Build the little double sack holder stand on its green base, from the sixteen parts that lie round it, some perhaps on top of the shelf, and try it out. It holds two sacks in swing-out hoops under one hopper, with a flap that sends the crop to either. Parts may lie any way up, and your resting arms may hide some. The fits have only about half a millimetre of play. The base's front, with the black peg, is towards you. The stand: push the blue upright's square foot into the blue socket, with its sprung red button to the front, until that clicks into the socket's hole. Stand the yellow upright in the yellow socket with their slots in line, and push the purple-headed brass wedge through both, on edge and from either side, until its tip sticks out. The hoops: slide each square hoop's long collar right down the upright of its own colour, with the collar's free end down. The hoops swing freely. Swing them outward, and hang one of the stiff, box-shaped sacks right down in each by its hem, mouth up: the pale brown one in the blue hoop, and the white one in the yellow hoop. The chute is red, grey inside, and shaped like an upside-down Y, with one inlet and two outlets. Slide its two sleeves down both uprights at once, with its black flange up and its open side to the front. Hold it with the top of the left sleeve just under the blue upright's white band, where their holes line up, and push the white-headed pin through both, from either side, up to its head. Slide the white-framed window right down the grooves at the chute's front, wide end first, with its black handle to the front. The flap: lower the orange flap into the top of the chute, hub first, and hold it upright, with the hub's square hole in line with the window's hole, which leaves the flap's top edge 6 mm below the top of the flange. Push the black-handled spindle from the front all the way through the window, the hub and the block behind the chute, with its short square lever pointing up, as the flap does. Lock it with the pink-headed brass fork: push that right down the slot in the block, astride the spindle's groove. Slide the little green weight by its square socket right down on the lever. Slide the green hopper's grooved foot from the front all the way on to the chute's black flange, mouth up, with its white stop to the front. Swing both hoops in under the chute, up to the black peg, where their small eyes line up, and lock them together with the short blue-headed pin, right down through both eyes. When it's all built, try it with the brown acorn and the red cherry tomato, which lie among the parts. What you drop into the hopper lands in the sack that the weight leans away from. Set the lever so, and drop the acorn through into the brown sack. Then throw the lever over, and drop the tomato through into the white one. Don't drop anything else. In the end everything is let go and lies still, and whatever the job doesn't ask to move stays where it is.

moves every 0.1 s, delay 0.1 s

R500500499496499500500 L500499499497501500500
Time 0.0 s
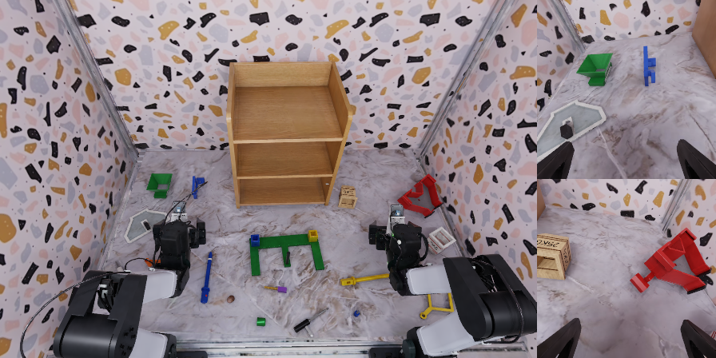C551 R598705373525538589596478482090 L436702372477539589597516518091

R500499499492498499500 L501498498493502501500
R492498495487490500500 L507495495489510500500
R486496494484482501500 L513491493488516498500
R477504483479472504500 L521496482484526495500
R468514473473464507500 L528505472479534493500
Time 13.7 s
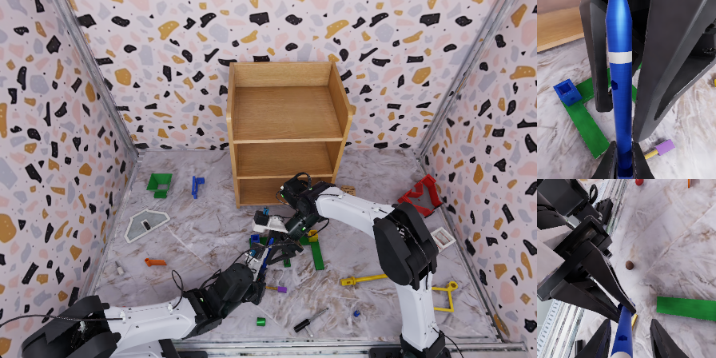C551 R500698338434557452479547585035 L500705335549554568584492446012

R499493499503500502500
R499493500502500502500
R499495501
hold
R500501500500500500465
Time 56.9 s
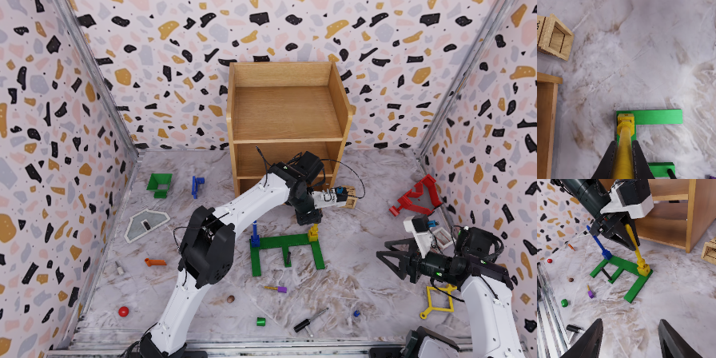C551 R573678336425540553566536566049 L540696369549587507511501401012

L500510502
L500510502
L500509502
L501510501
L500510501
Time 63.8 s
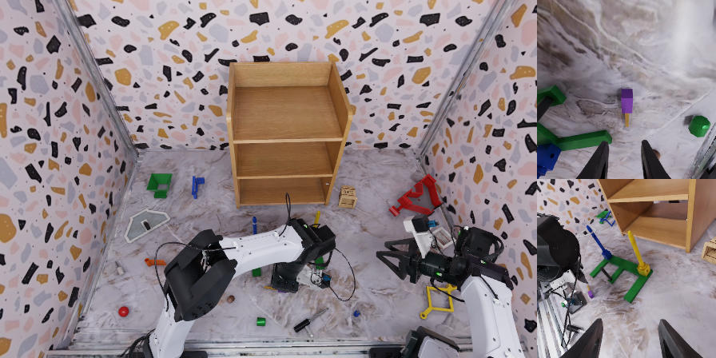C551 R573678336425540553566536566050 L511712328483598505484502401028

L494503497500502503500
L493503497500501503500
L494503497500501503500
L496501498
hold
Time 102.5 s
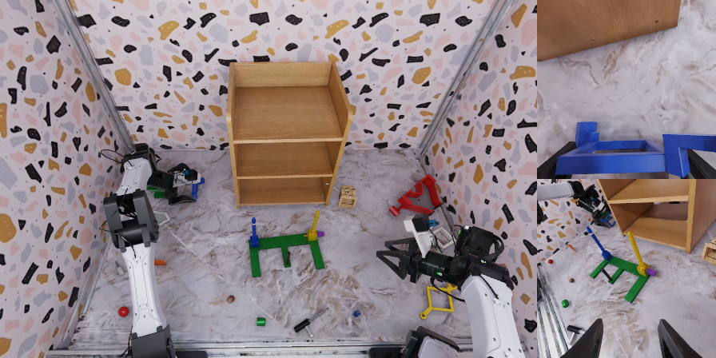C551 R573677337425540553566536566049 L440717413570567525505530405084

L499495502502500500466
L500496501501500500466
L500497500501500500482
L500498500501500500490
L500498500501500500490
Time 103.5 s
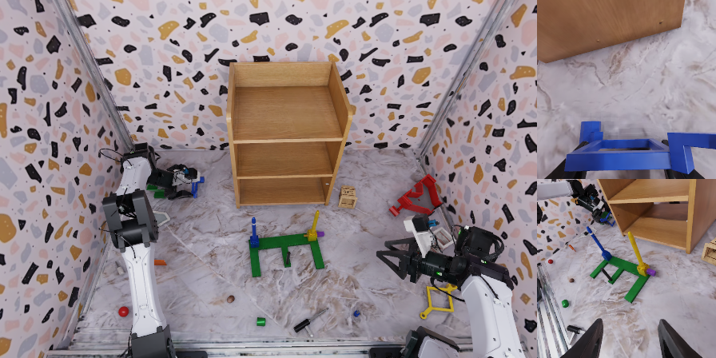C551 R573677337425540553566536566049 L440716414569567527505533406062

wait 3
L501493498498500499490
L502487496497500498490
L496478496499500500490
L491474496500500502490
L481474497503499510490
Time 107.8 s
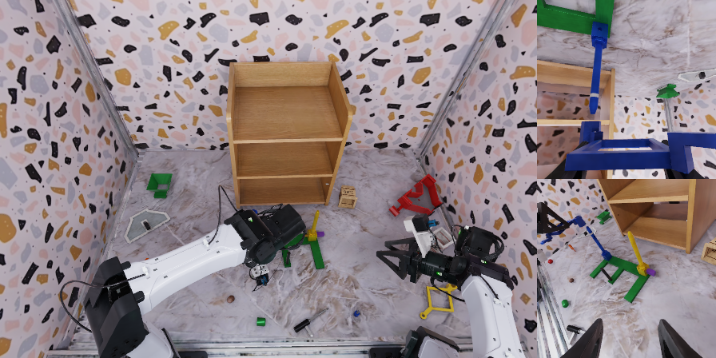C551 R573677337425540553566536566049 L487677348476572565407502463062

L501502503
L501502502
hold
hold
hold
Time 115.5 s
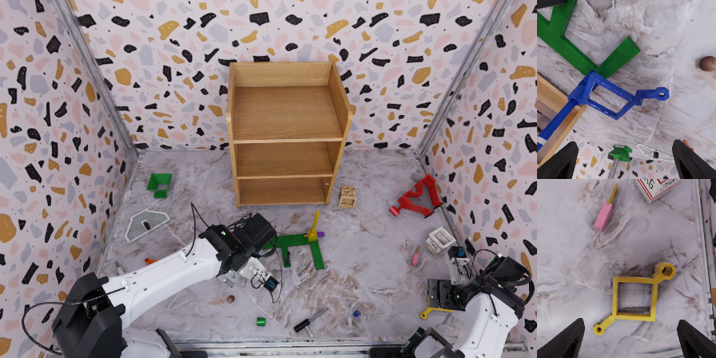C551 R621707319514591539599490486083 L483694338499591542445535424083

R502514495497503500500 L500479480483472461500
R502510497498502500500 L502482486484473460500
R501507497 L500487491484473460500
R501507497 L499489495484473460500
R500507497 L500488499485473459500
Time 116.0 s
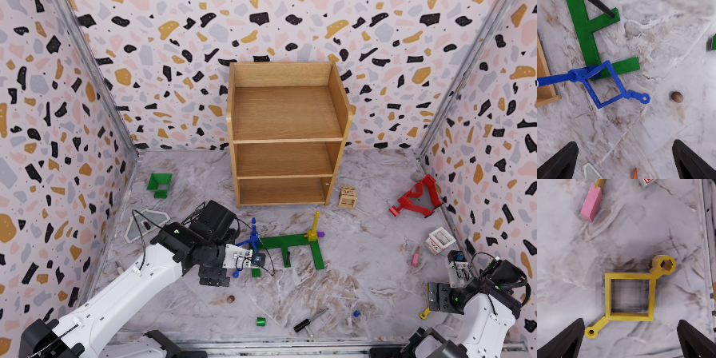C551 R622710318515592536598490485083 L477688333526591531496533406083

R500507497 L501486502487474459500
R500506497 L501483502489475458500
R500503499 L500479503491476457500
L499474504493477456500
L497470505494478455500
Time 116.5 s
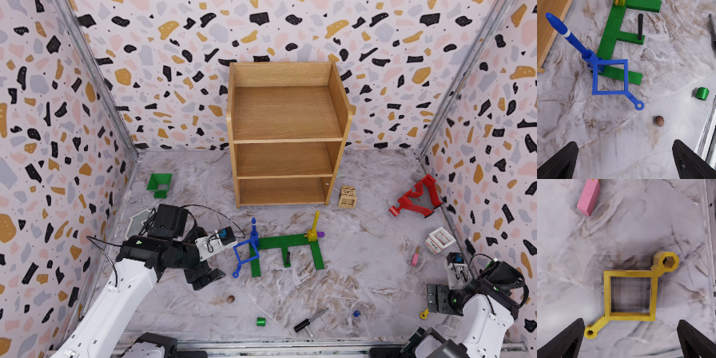C551 R622712317516592535598489484083 L470687333552579533544507411083

L496467504497480455500
L493465503499481455500
L491468502502484461500
L489470502504486467500
L490480503504490478500
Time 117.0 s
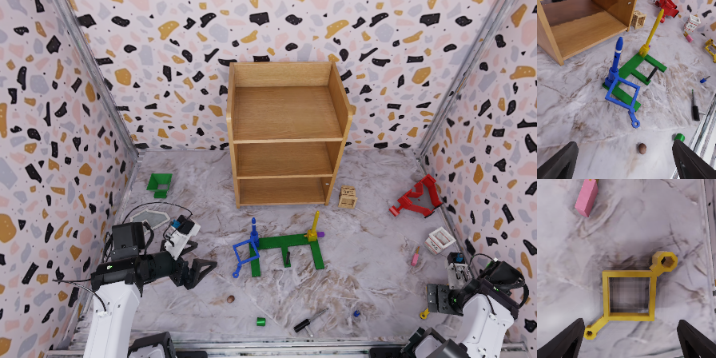C551 R622712317516592535598489483083 L463681335569552550569474432083

L490489503503492486500
L495492502504497492500
L498492502504499495500
L502490502505501497500
L502491502505502497500
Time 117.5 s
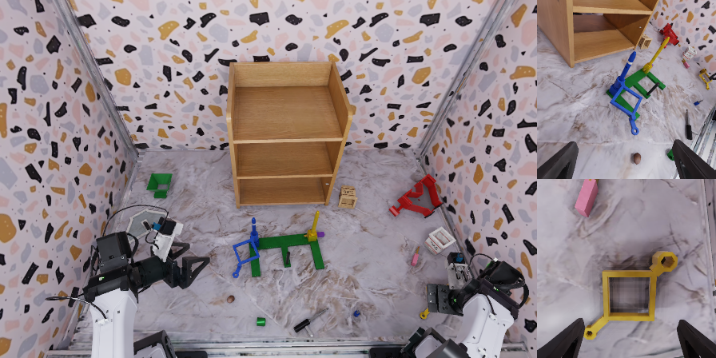C551 R622712317516592535598489483083 L459680335570543558572464441083

L502491502505502498500
L502491502505502498500
L501492501505501499500
L500494501504501499500
L500497501
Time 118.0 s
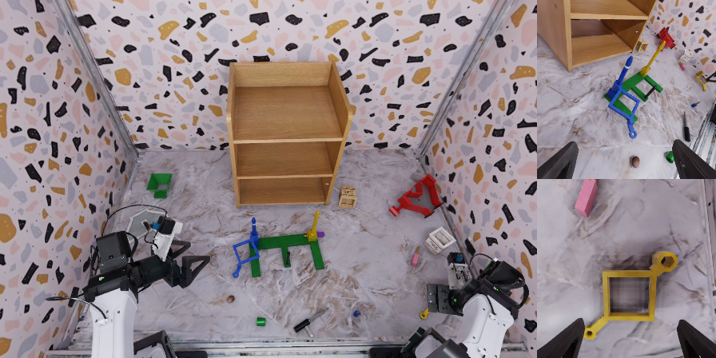C551 R622712317516592535598489483083 L459678335571540558570464439083

hold
hold
hold
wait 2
R502502506503499500500
R504504512506498499500
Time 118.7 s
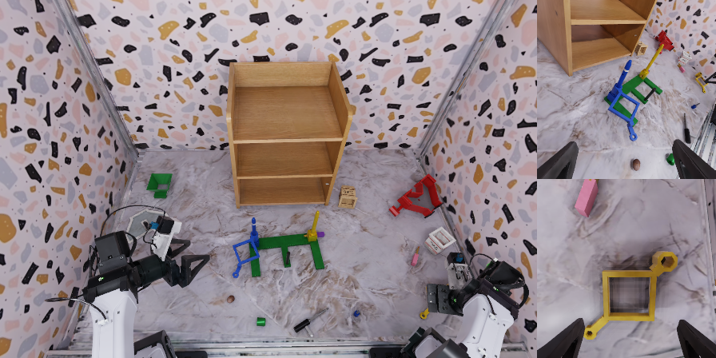C551 R622712317516592535598489483083 L459677336572538558570465438083

R507510514506499497500
R510513515505499496500
R512514516505499496500
R513513518506499495500
R508511513503499497500
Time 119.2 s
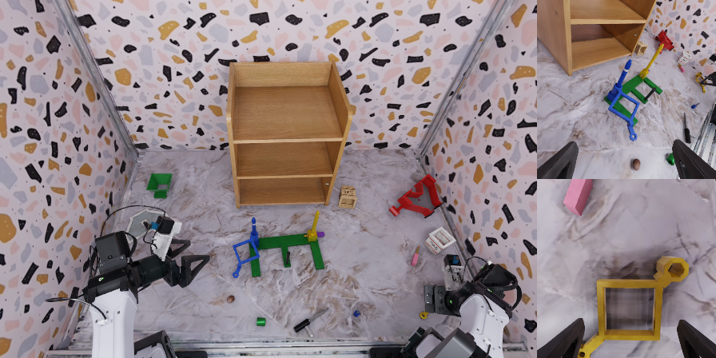C551 R623719319516592536598490484083 L459677335572538558570465438083

R501510508501499500500
R501504506
R501501504
R502499504
R502499503
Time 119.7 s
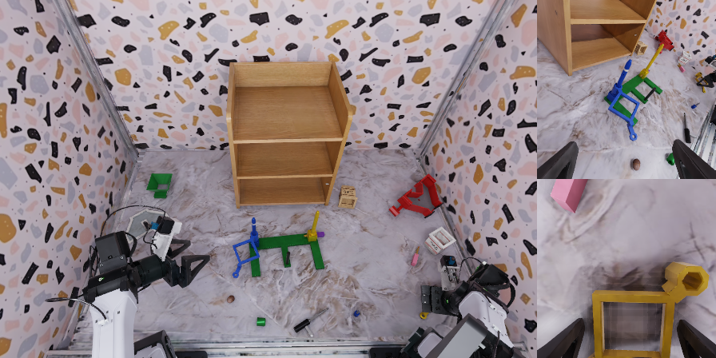C551 R623723320514592535598491484083 L459677335572538558570465438083

R501499503
R501499503
R501499502
R501499502
R500499501500500499466
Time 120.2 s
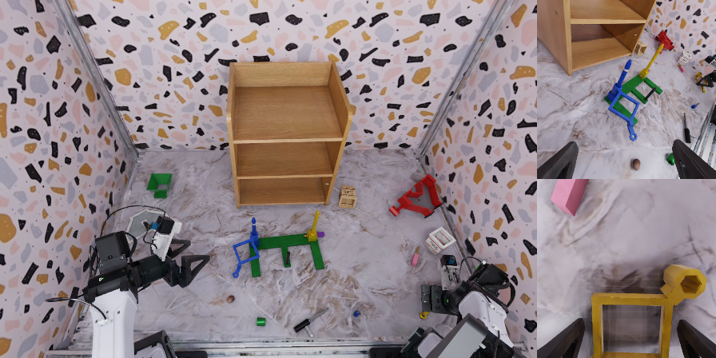C551 R624723321515592536598490484083 L459677335572538558570465438083

R500500501500500500466
R500500500500500500481
R501500499500500500489
R501499499500500499489
R501499500500500500489
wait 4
R500493500
R500486499
R497478501500498501490
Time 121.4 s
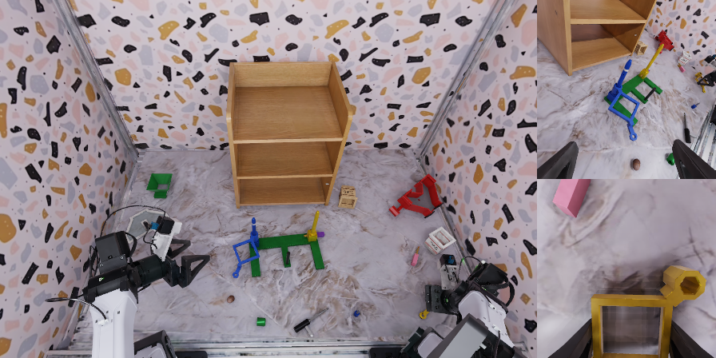C551 R623723321515592536598490485061 L459677335572538558570465438083

R495473503501495501490
R490470508499490503490
R485471511497486505490
R477466523496478505490
R471462532495472505490
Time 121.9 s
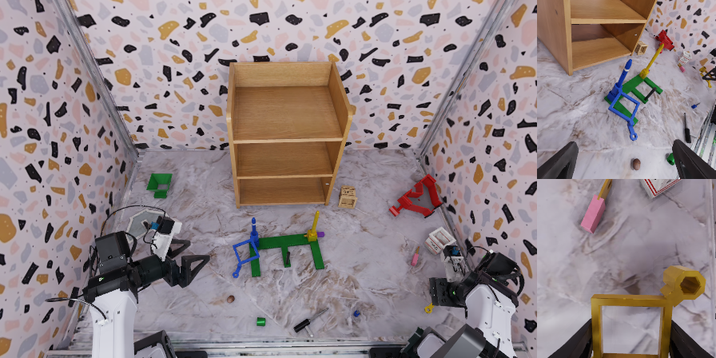C551 R622712324512592536599491493062 L459678336571539558570465438083

R462458539494466505490
R456456542494463505490
R448458540494462504490
R442460536493461504490
R436462530492461504490
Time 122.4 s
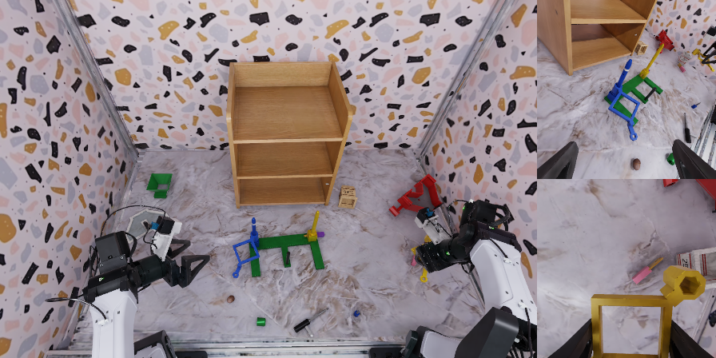C551 R608695343494594533592493538062 L459678336571539558570465438083

R432464526492461503490
R428467518492461502490
R426469512491462502490
R425472503491463501490
R424475498490463500490
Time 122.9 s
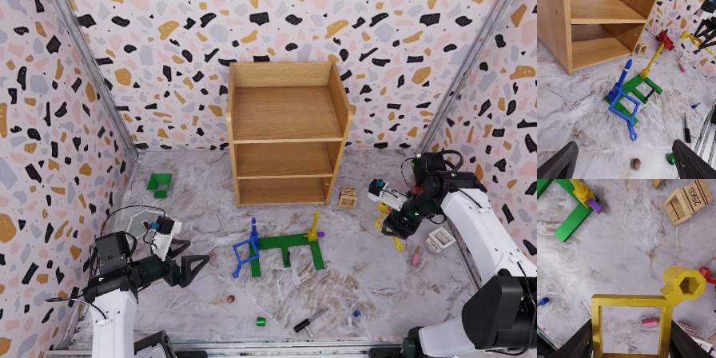C551 R581680357480596521561496579062 L459678336571539558570465438083

R427480491492466500490
R430483488493469500490
R442496490497476501490
R451506496500482502490
R469515495498488501490
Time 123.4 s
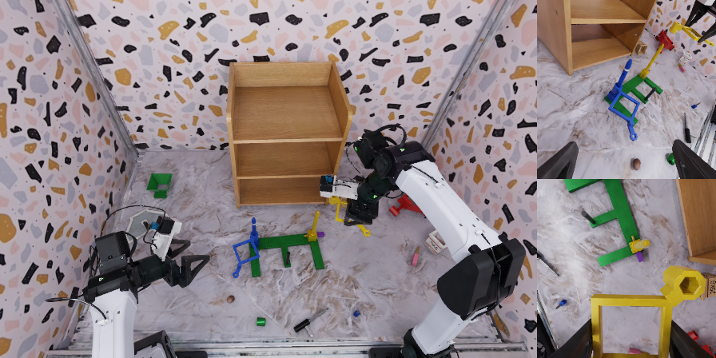C551 R552673357475597508523498597062 L459678336571539558570465438083

R481518496496493500490
R490515495496496500490
R494510495496497500490
R495505496497497501490
R495504497498498501490
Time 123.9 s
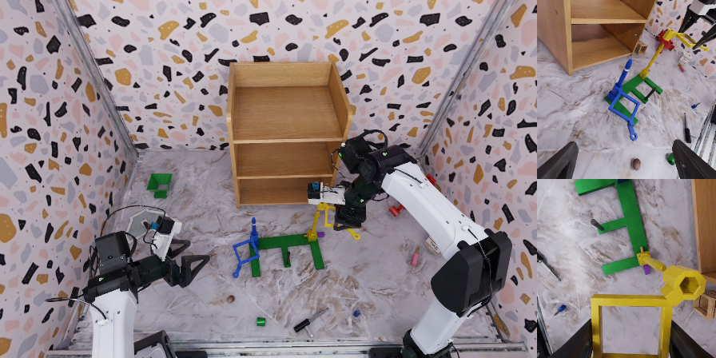C551 R547677357475597505517499599062 L459678336571539558570465438083

R495504496498498501490
R495504496498498501490
R496504496497498501490
R497503497
R499502498
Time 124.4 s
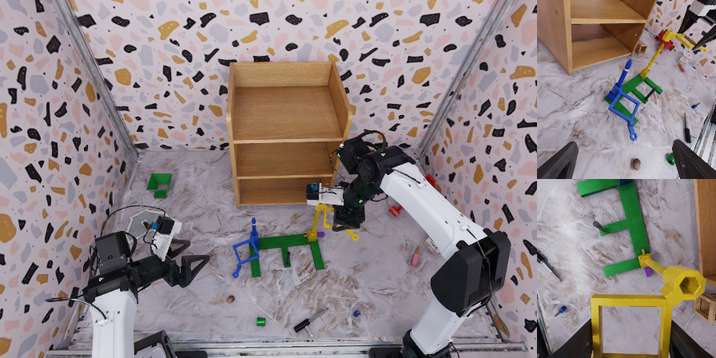C551 R546677356475597504516500599062 L459678335571539558570465438083

hold
R501499498
R501499498
R501499499
hold
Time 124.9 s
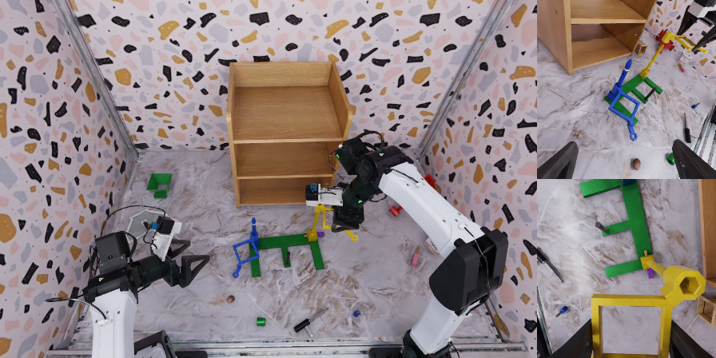C551 R546678356474597503515501599062 L459678335571539558570465438083

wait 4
R501499502
R502500503501501500490
R501501503501501501490
R500503503
R499505503502500501490
R499508503
R499509503
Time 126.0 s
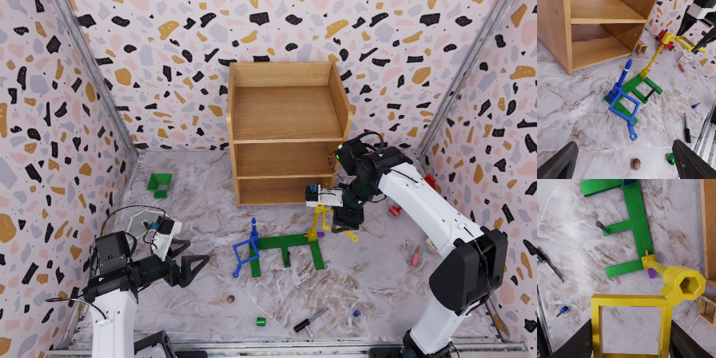C551 R546679356474597502515502599062 L459678335571539558570465438083

R499508504
R502511505503500500490
R505514506504501499490
R503518504503501500490
R500518504503500501490
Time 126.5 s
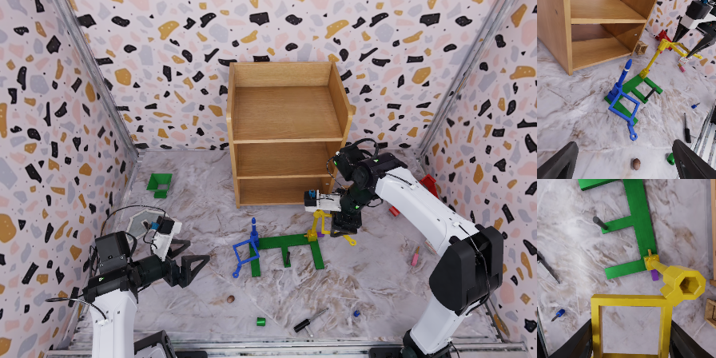C551 R546685355475597501514503599062 L459678335571539558570465438083

R499521505502500501490
R500526504
R500527504
R500527504
R500526504
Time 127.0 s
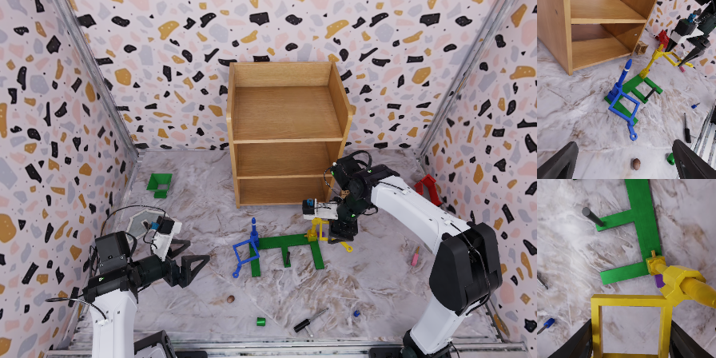C551 R546694356475597501514503599062 L459678335571539558570465438083

R500526504
R501526504
R500527504
R501524503
R501522502
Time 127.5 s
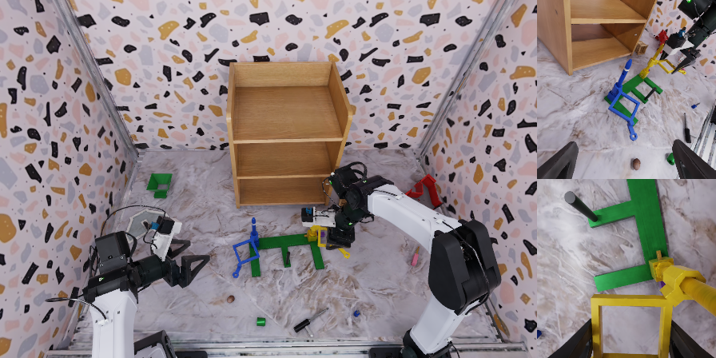C551 R546703355475597501514502599062 L459678335571539558570465438083

R500517503502501501490
R499515504502501502490
R500511503
R500508501
R500506501
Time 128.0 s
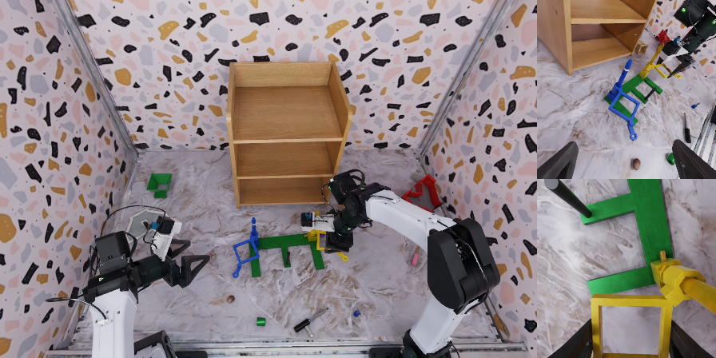C551 R546708356474597503514501599062 L459678335571539558570465438083

R500505501
R500503501
R500503501
R500503501
R500503501
R500502501
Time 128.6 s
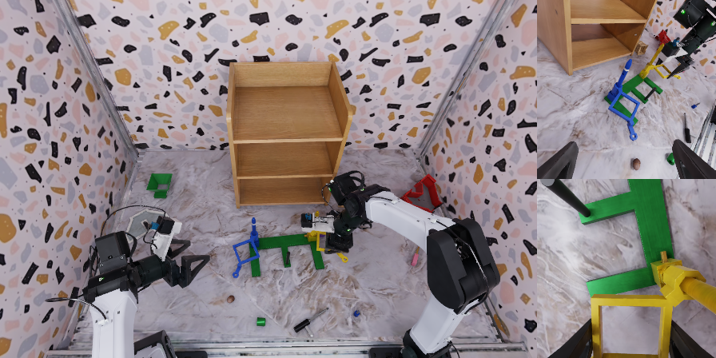C551 R546709356474596503514501599062 L459678335571539558570465438083

hold
hold
hold
hold
R500500501499500499523
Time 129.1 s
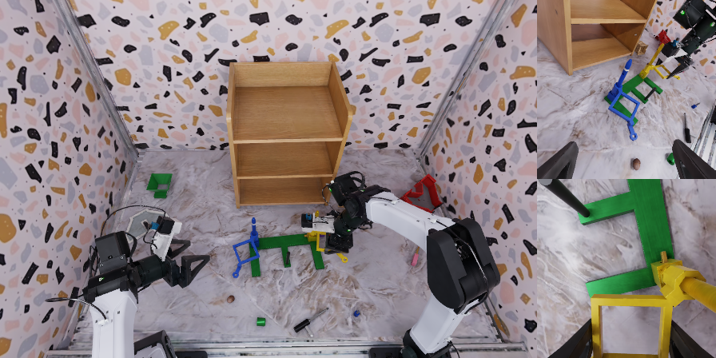C551 R546709356473596503514501599062 L459678335571539558570465438083

R500500500499500499523
R500500500500500499517
hold
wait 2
R502490500
R503481499500500499500
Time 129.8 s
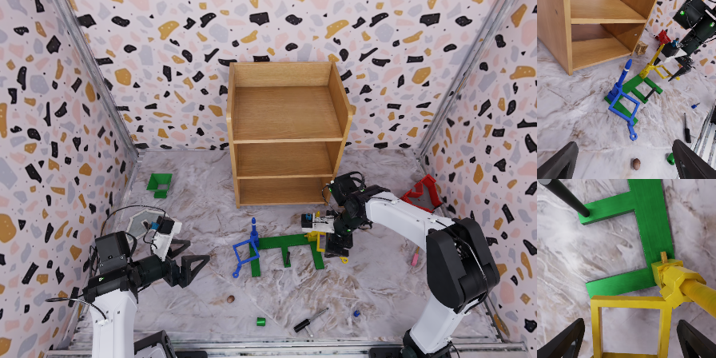C551 R546709356473596503514501599083 L459678335571539558570465438083

R506475497499501500500
R508472495499502500500
R512475491498506500500
R513476489498509501500
R511473493500517504500
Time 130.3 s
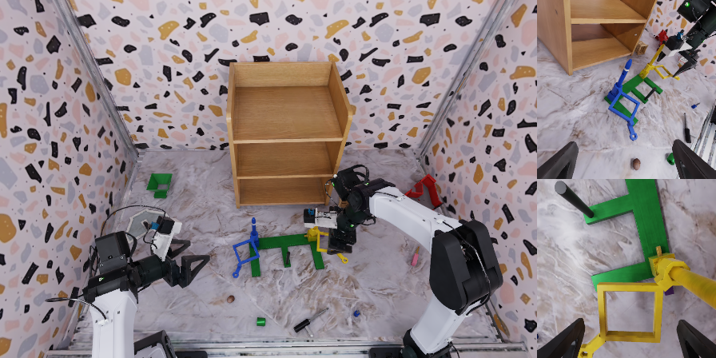C551 R547703355474596502517503598083 L459678335571539558570465438083

R509470498502524507500
R512470496501532510483
R515472493498537511483
R521478497494542508490
R524482504492545505500
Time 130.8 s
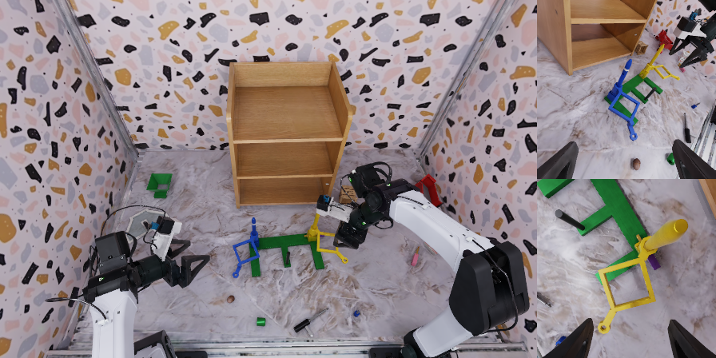C551 R552693355469594512548504588067 L459678335571539558570465438083

R525487512489547504500
R526487521490548503500
R527487531491549502500
R529492534490549501500
R530496534489550500500
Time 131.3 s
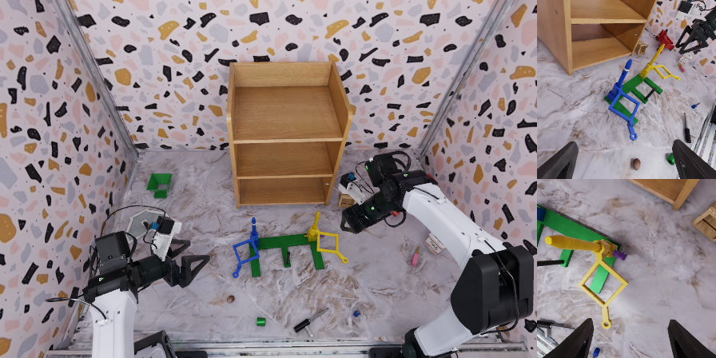C551 R561688363472594519587517547067 L459678335571539558570465438083

R532497533489551500500
R532499534490548500500
R533501534491546499500
R527507539494534495500
R519512542495523491500
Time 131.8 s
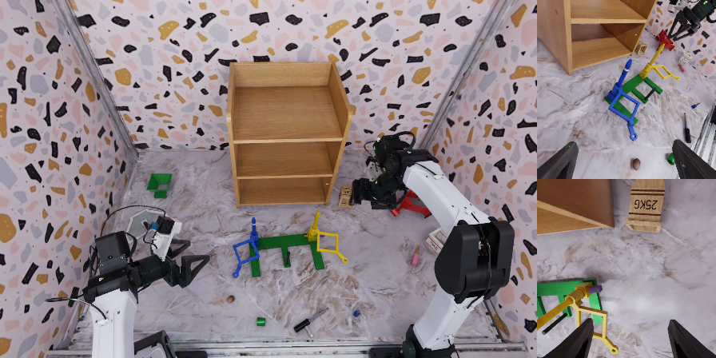C551 R571688379481596520597522490067 L459678335571539558570465438083

R512519547498510488500
R509523549499502487500
R505525543500498487500
R501524539501496487500
R499522531501495488500
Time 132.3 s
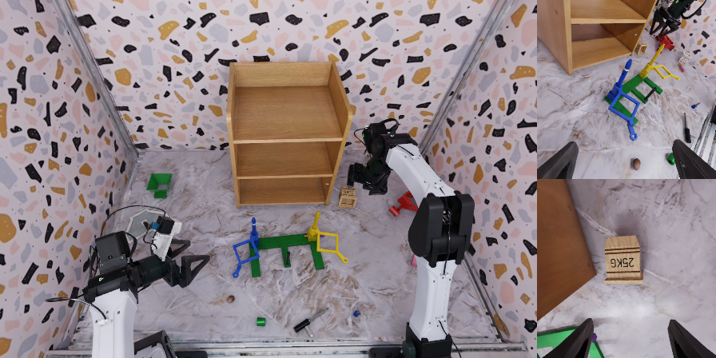C551 R574697398492598519597512478067 L459678335571539558570465438083

R498521527501494489500
R500520523501494491500
R502519521501495492500
R504519515500496494500
R503521510499497495500
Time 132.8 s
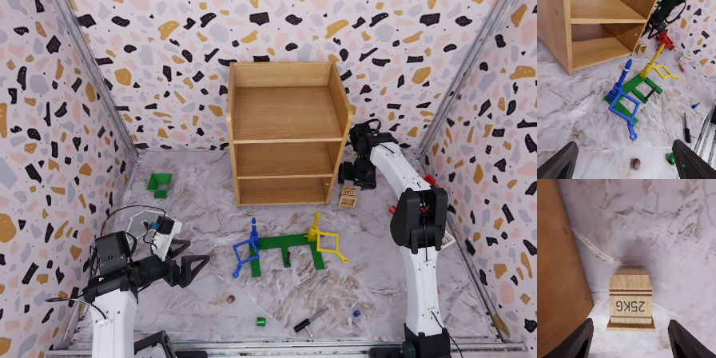C551 R572706409498598519598506482067 L459678335571539558570465438083

R503515504499497495500
R503508504500497496500
R503501504501498496500
R503499505502498496500
R503500504502498496500
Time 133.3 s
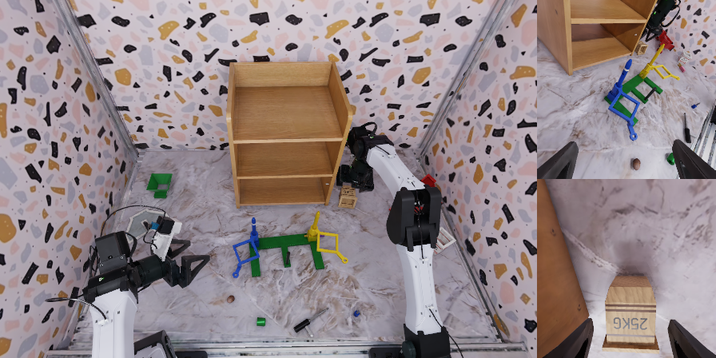C551 R572711410499599517598504483067 L459678335571539558570465438083

R503502502501498496500
R503502502501498497500
R501502501
R500502501
hold
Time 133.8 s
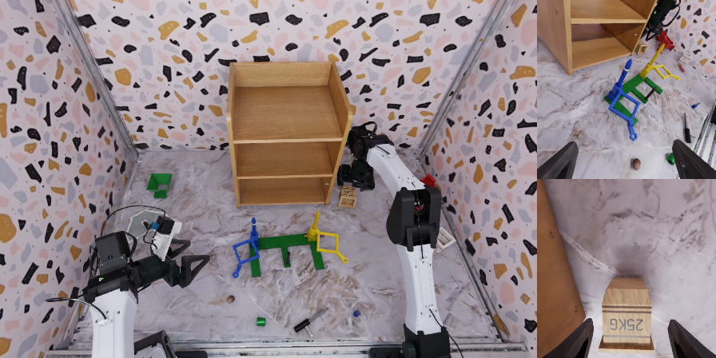C551 R573710410501598518599502485067 L459678335571539558570465438083

R500502499
R500502499
R500502499
R500502499
R500502499
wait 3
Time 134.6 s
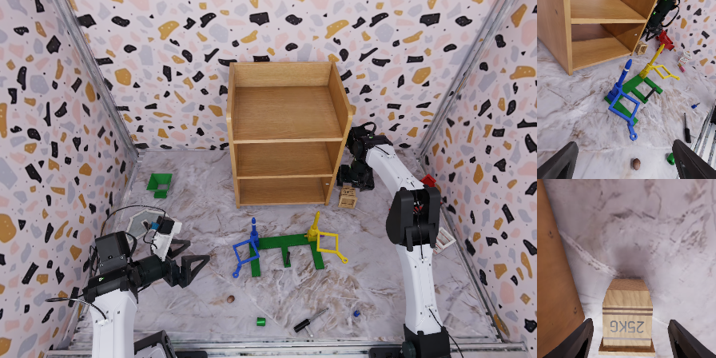C551 R573711410502598518599501485067 L459678335571539558570465438083

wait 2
R499506503501501500500
R499513506503501500500
R498519508503501500500
R498520511504500500500
R498514512504500500500
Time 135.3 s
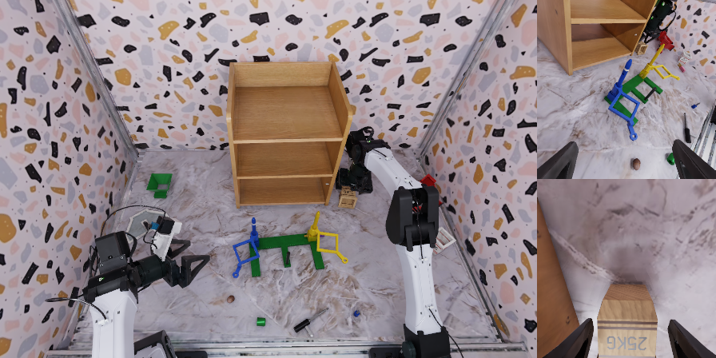C551 R573716410502598517599501485067 L459678335571539558570465438083

R498511511503500500500
R499511505501501500500
R500512501499501499500
R500506500
R500503500
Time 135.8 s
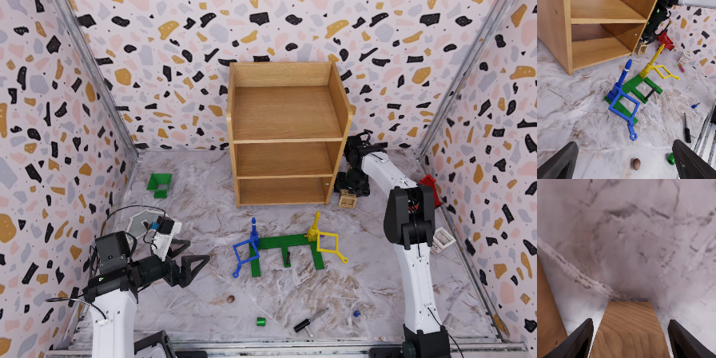C551 R573722412502598518599501485067 L459678335571539558570465438083

hold
R500498501
R500498501
R500498501
R500498501
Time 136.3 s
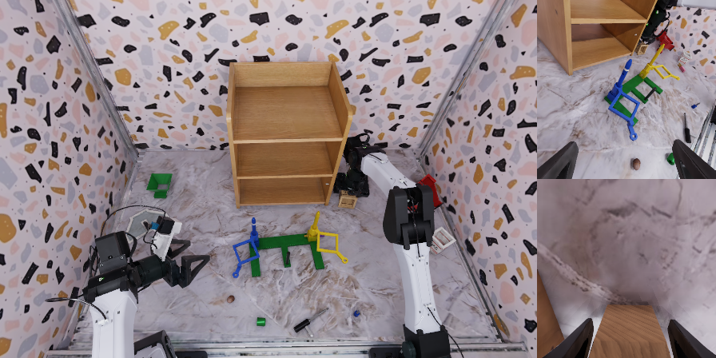C551 R573723412502598518599501485067 L459678335571539558570465438083

R499498501
R500498501
R500498501
R500498501500500501469
R500498501500500501469
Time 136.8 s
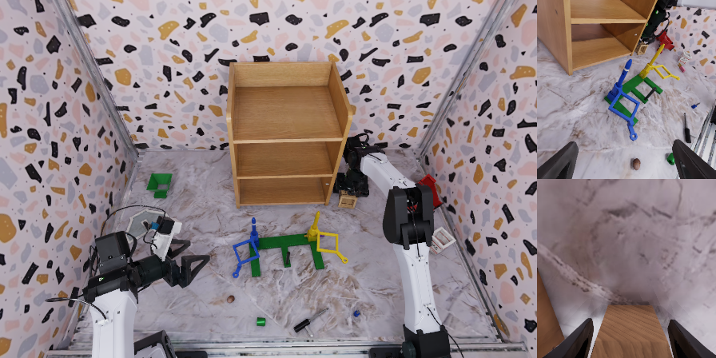C551 R573723412502598518599500485060 L459678335571539558570465438083

R500498501500500500483
R500498501500500501489
R500498501500500501489
R500499500500500500489
hold
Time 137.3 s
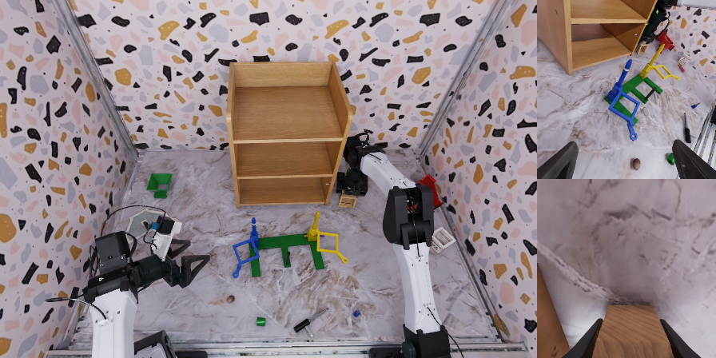C551 R573722412502598518599500485048 L459678335571539558570465438083

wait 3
R500488499
R501477498
R504471498500502501490
R509470496499504501490
R506474492499505502490
